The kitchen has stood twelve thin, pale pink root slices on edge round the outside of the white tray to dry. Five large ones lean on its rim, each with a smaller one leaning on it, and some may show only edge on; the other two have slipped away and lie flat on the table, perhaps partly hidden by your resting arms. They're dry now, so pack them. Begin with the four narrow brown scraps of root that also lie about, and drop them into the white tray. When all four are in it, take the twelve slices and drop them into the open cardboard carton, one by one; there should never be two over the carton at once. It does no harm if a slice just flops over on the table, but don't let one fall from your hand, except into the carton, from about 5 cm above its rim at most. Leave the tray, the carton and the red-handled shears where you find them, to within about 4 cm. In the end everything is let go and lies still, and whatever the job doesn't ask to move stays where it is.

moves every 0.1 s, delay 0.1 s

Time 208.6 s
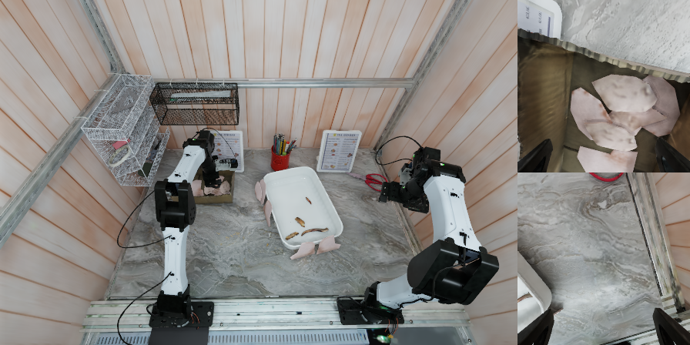C551 R618674355508597524594501465094 L453704406511597520520518404093

hold
hold
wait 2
L502489494498498502500
L505477488497496504500
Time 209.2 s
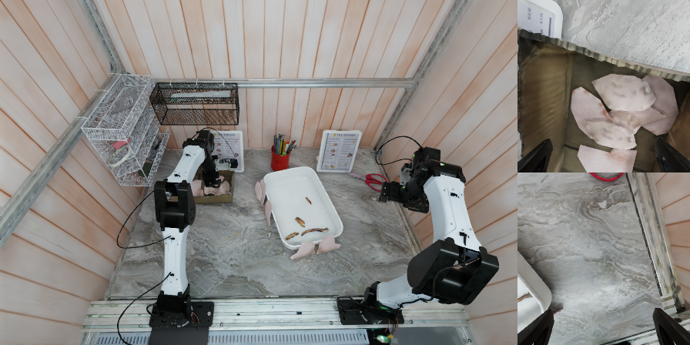C551 R618674355508597524594501465094 L453704406511597520520518404093

L522470483501482503490
L537467481505469501490
L554470471506459499483
L559476469506454498489
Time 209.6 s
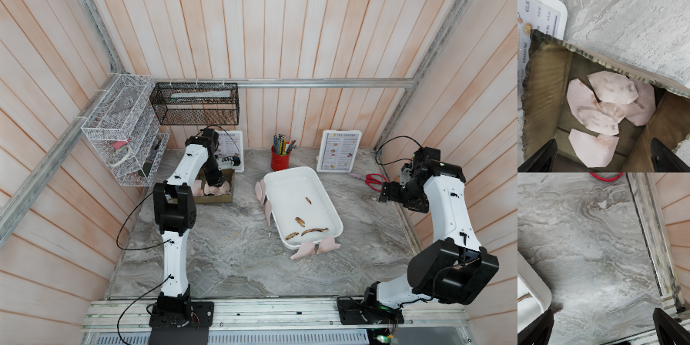C551 R618674355508597524594501465094 L458696400504598522535519408082

L553487465504449498484
L547494461503445498489
L545498460504444497483
L546499459506444497489
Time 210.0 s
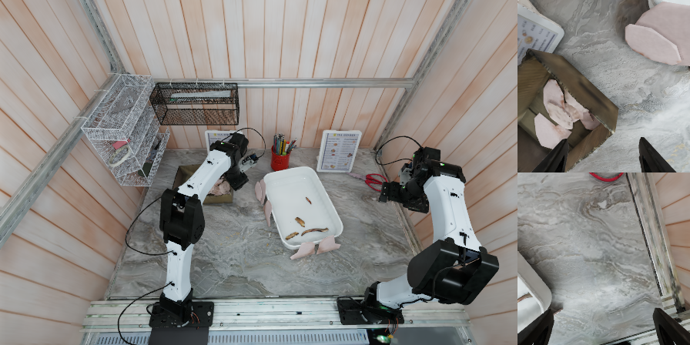C551 R618674355508597524594501465094 L477690388496596526569522431061

L549499461509444497482
L550499462511444497487
L550502465512445496485
L549507469513446496491
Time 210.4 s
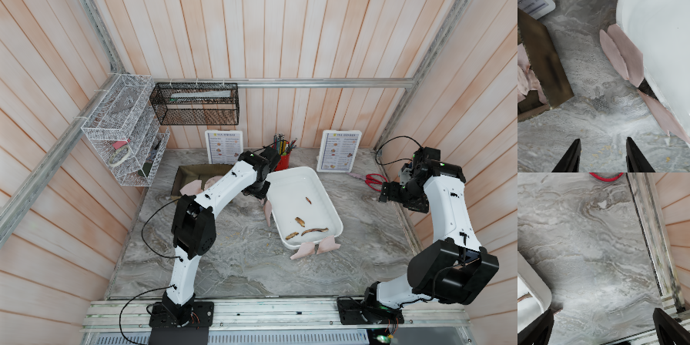C551 R618674355508597524594501465094 L496688374487595530593522472040

L542518481510452494490
L534525489507459493494
L517521497505471496500
L505514502503481499500
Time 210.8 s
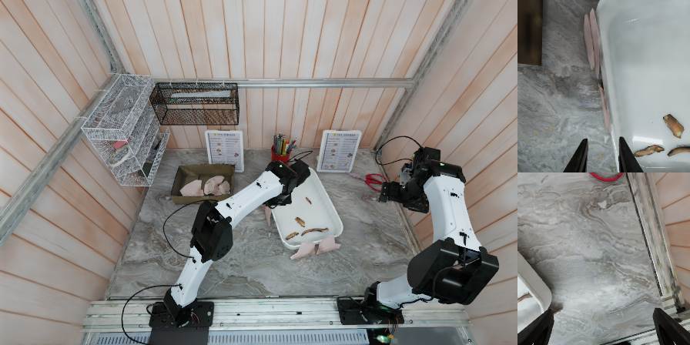C551 R618674355508597524594501465094 L513689367484593533598512513028

L499510502502489502500
L499510502501494504500
L498512501500497505500
L498512502500498506500
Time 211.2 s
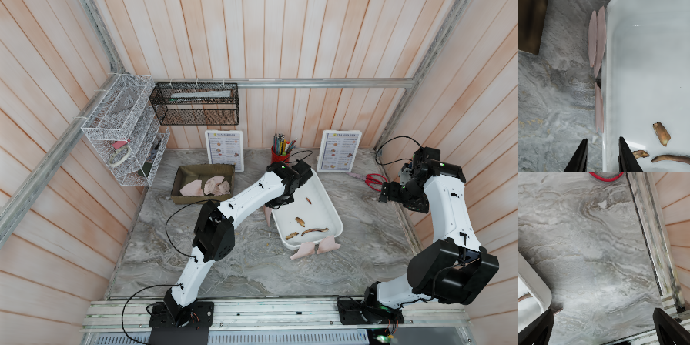C551 R618674355508597524594501465094 L513689367484593533597508525028

L498511501500499505500
L498508501500500504500
L498502500
hold
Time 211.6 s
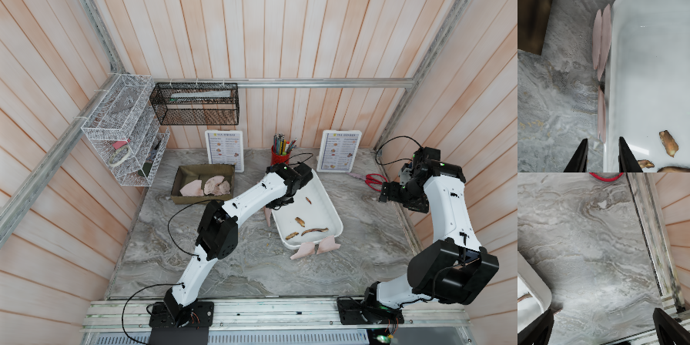C551 R618674355508597524594501465094 L512692368479592533596512527028

hold
hold
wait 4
L500506505501500498500
L499511511503500496500
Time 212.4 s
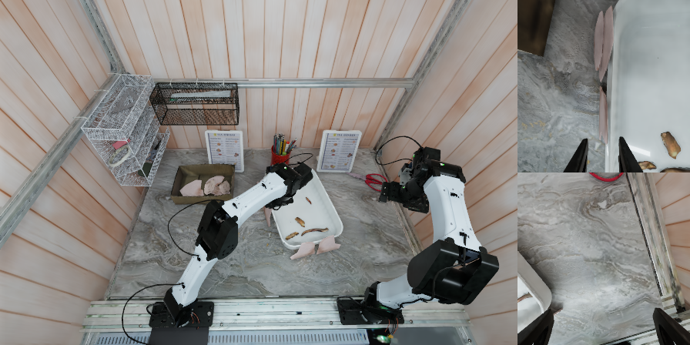C551 R618674355508597524594501465094 L512692368478592533595513527028

L498516511503500496500
L499512509503500496500
L500504506502501496494
L500502501501501498494
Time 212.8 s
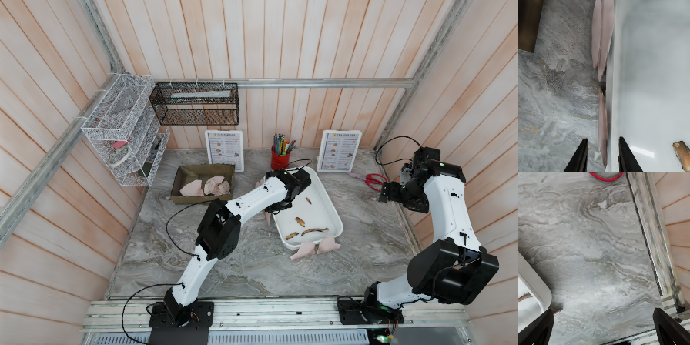C551 R618674355508597524594501465094 L512700368477592532595515526027

hold
L499496500
L500494502501501497500
L500493502501501497500
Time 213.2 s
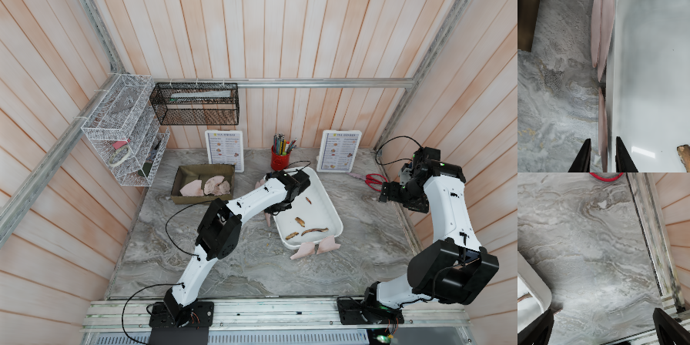C551 R618674355508597524594501465094 L511702368477592532595515525023

L500493502501501497500
L500493501501500497500
L500492501501500497500
L500491501501500497500
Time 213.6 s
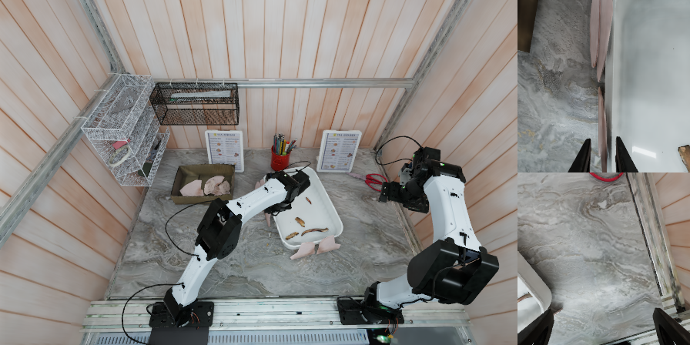C551 R618674355508597524594501465094 L511702368477592532596515525023

L501493501
L500497501
hold
L499503500
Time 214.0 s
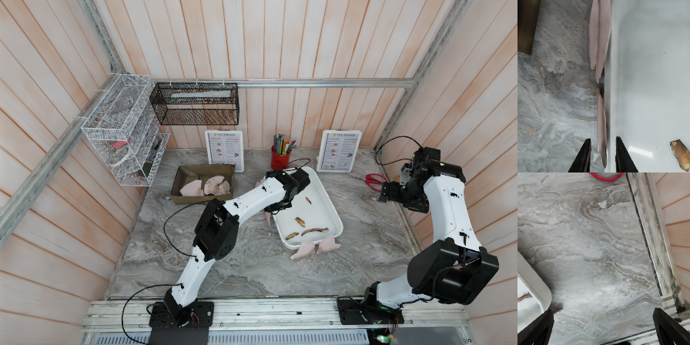C551 R618674355508597524594501465094 L512700368480592533596512525023

L499503500
L500503499
L500502499
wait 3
L500501500500500501477
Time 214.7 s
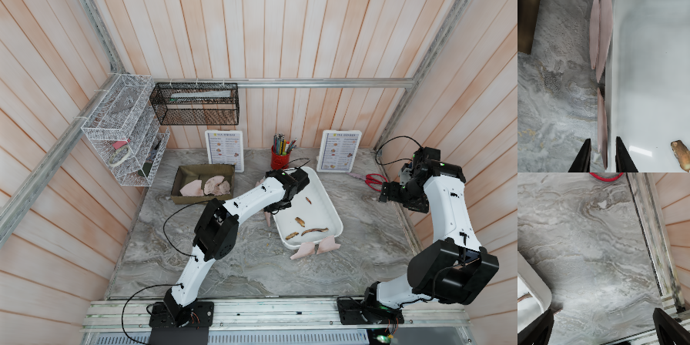C551 R618674355508597524594501465094 L511700368480592533596512525023

L500502500500500501477
L500501500500500501492
L502502501
L501502501
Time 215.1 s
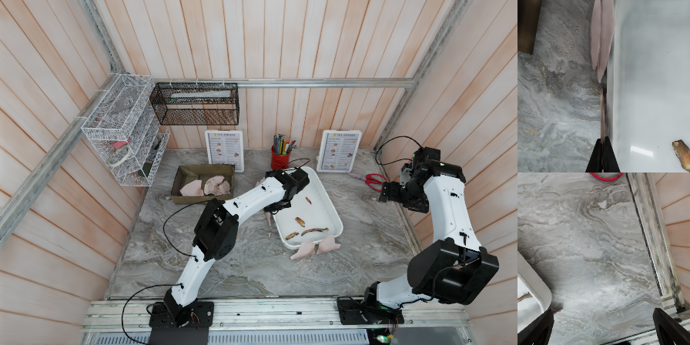C551 R618674355508597524594501465094 L511700368479592533596513525003

L501502501
L501502501
L501502500
L501502501
L501502501
L501502501
L501502501
L501502501
L501502501
L501502500
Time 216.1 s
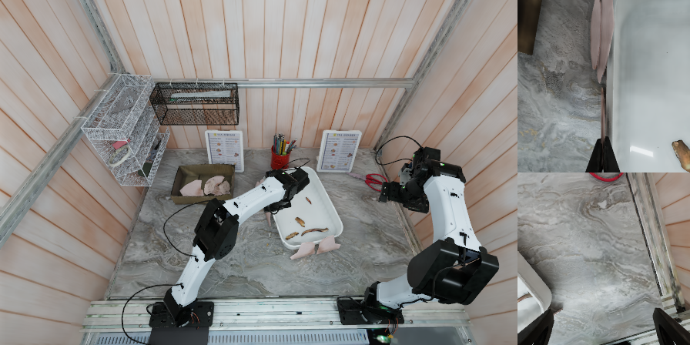C551 R618674355508597524594501465094 L511700368479592533596513525003

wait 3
L494489495498500501497
L488475489497500503498
L484467493497500499497
L480463496497501495497
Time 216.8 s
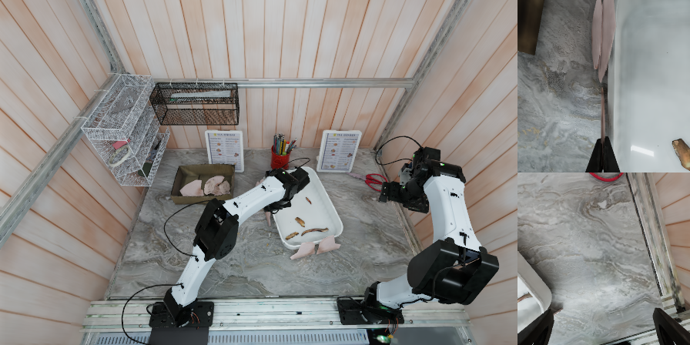C551 R618674355508597524594501465094 L511698368479592532596514524003

L466461510499503489498
L454454524502504484497
L442450530504506483498
L440451533505508483498
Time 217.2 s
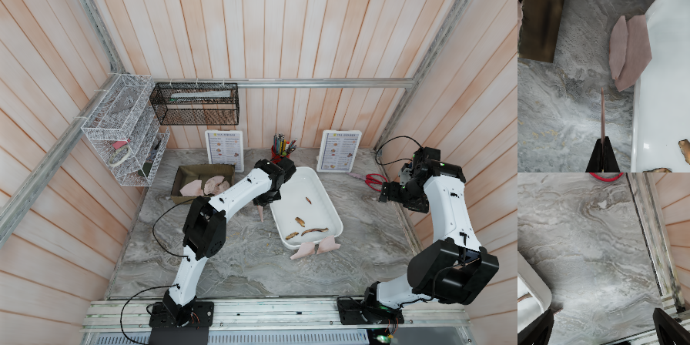C551 R618674355508597524594501465094 L499692373484594529596508526003

L442454529504511484498
L444456527503513485497
L445461524502514485498
L445461522501514485498
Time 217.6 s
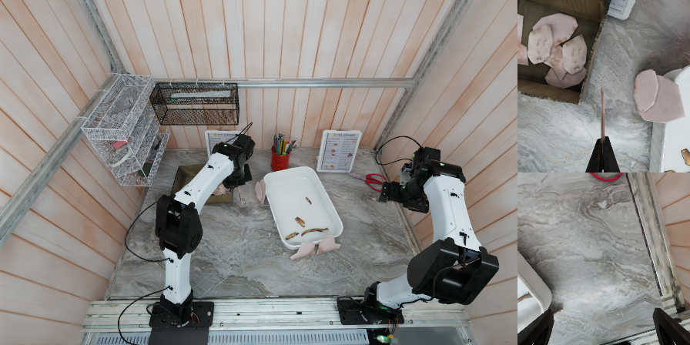C551 R618674355508597524594501465094 L477683385497595530597495526003

L446466525504515485498
L445476529506515485498
L447501534507517487498
L450517538509518488498
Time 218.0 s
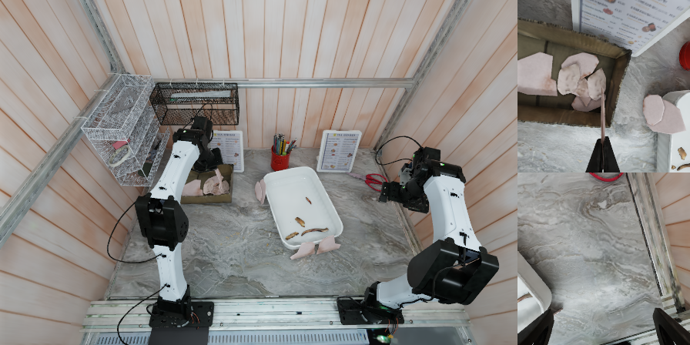C551 R618674355508597524594501465094 L454675396511593534596481521003

L456528536509519489498
L459530535511519490498
L466523527510516493498
L471515520509513497498
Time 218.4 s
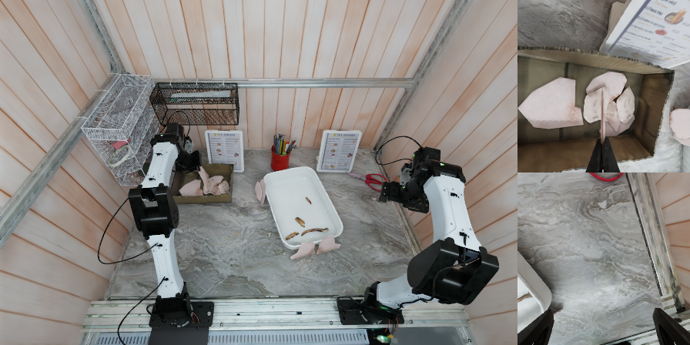C551 R618674355508597524594501465094 L435690405523592532595472512003

L486498514509510498498
L498486510509509498498
L505481508508507498498
L506481506507505498498
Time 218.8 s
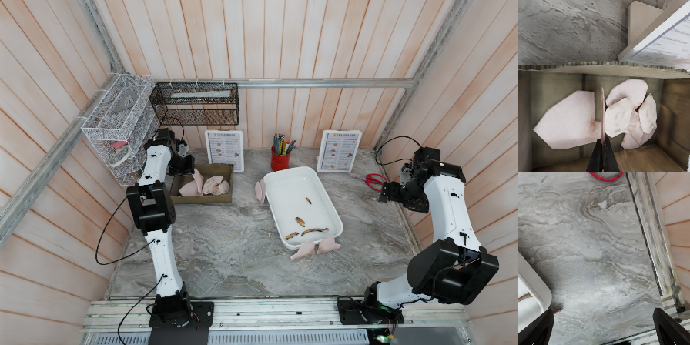C551 R618674355508597524594501465094 L428696408525591532596471506003

L506484505506504498498
L506486503505504497498
L505486503505503498498
L503487503505502498498
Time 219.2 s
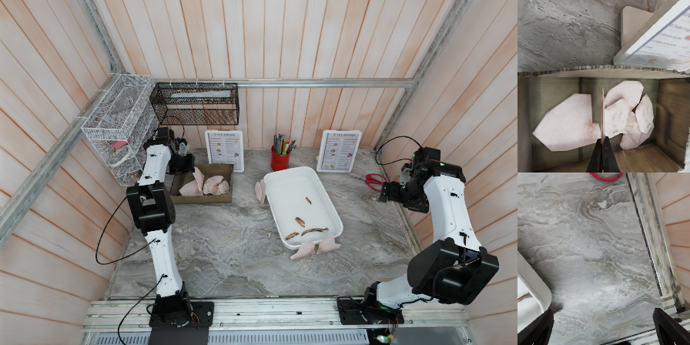C551 R618674355508597524594501465094 L429695409527590533595470502003

L501488503504501499498
L500490501503500500498
L499490500
L499491500
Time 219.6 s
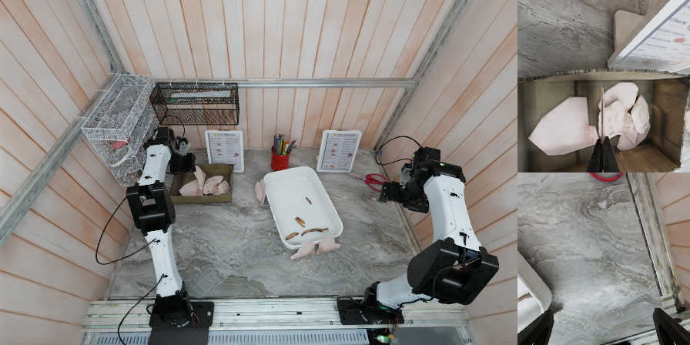C551 R618674355508597524594501465094 L430694410529589535595469500003

L499492499
L499495499
L499499499
L499502499
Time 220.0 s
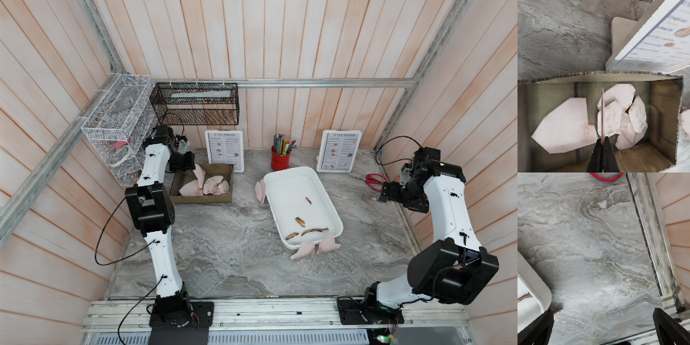C551 R618674355508597524594501465094 L430691410529588537595469499003

L499505499
L499505499
L499505499
L499505499
L499505499
L499504499
L499504499
L499504499
L499504499
L499504499499500500532
L499504499499500500532
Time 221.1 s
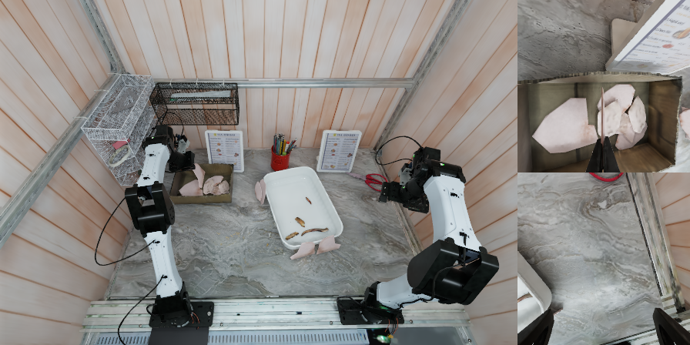C551 R618674355508597524594501465094 L430691410529588537595469500007

L500504499499500500522
L500504499
L500504499
L500503499
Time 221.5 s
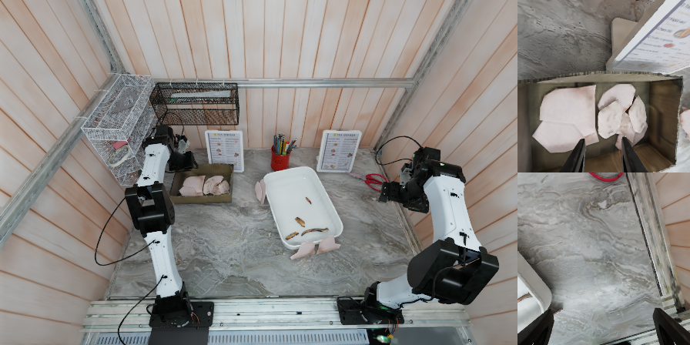C551 R618674355508597524594501465094 L430691410529588537595469500033

L507495494497504503500
L514488488495507506500
L536490488499519513540
L556497491504531518540
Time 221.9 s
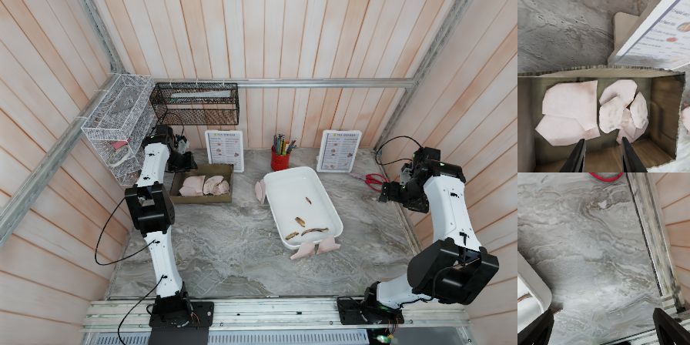C551 R618674355508597524594501465094 L430690408526590534596472499042

L575508485504541520540
L580506482506546521522
L573502479506547520513
L567502476504547519500
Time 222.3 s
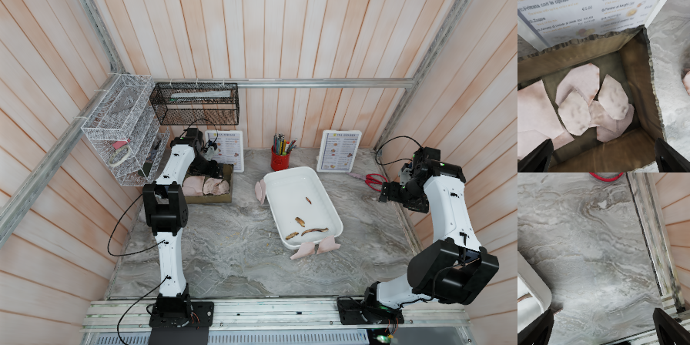C551 R618674355508597524594501465094 L454697402522595522592487462092

L566501477504548517500
L567502477502548517500
L568505478501549516500
L568510481500548515500
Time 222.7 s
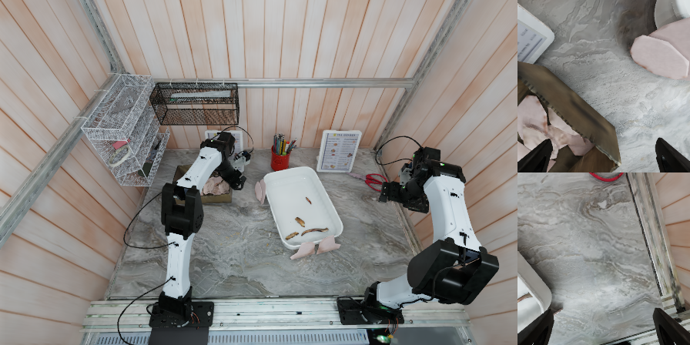C551 R618674355508597524594501465094 L477698395516597516565502424093

L557514489501540511500
L546514496502532507500
L525508500501520503500
L509502501501512502500
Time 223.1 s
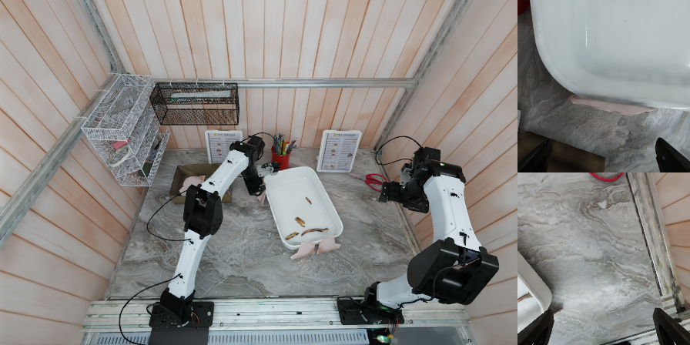C551 R618674355508597524594501465094 L498701393514598514528510404093

L501500499500506501500
L500500498499504501500
L501500498499503501500
L501500498
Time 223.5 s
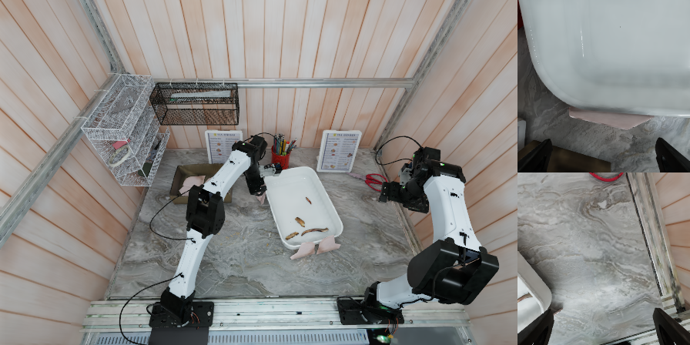C551 R618674355508597524594501465094 L498701393514598514525510404093

hold
L501503498
L501503499
L501502499
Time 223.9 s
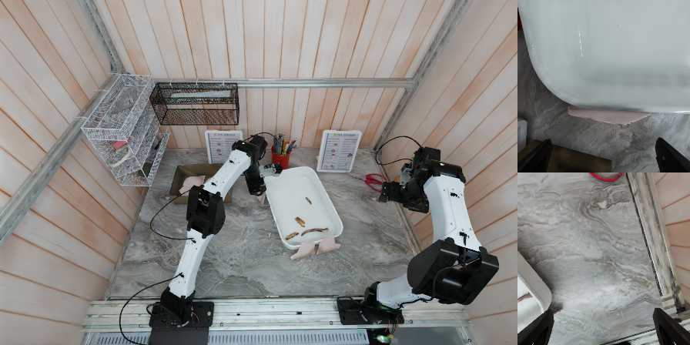C551 R618674355508597524594501465094 L498701393514598514523510403093

hold
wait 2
L505509507502500499500
L508519514504500498500
L507527510502501499500
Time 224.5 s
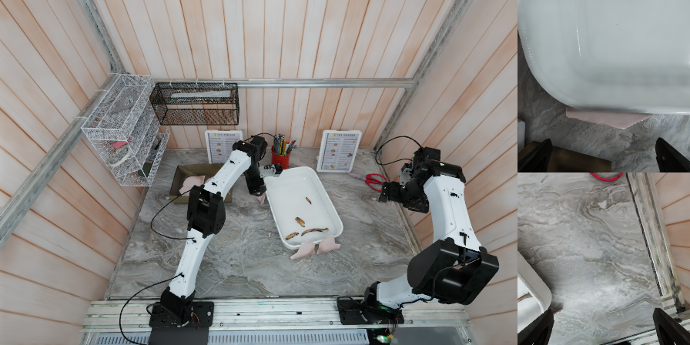C551 R618674355508597524594501465094 L498702394514598514523510403093

L504533503498501501500
L502525500
L501515501
L501506501
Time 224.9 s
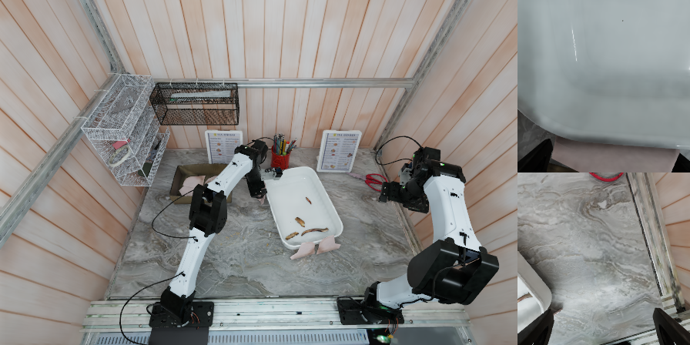C551 R618674355508597524594501465094 L499709395513598512522509403093

L501502502
L501502501
L501502501
L500502500
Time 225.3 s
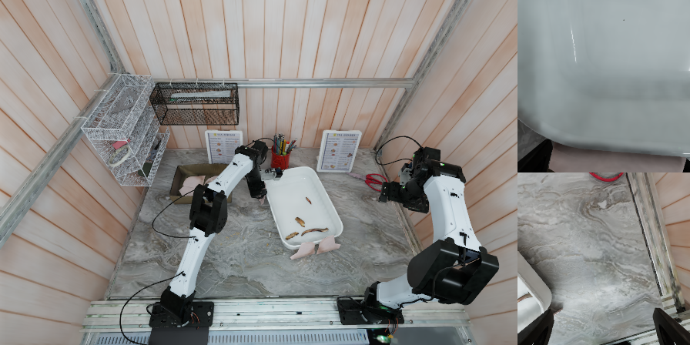C551 R618674355508597524594501465094 L499710395513598512522509403093

hold
L500503501501500499500
L501504502502500499500
L501508501501500499500
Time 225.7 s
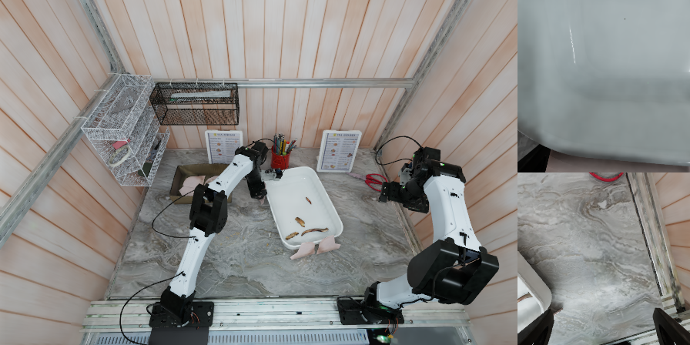C551 R618674355508597524594501465094 L499712395513598512522509403093

L501506501501500499500
L501501502
L501497502
L502494502
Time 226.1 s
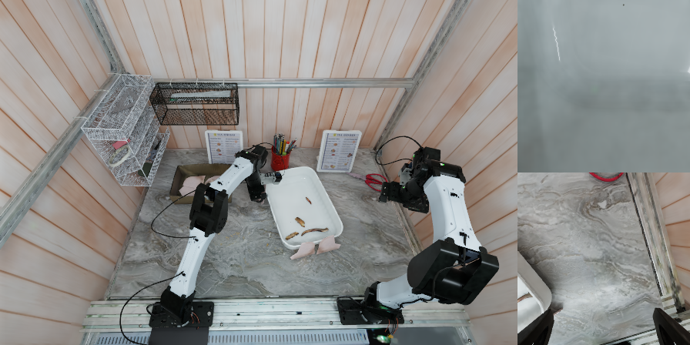C551 R618674355508597524594501465094 L499716394513599511522508403093

L502494502
L501494501
L501494501
L501494501
L501494501
L501494501
L501494501
L501494500
L501494501
L501495500
L501495500
L501495501
L501495501
L501495500
L501496500
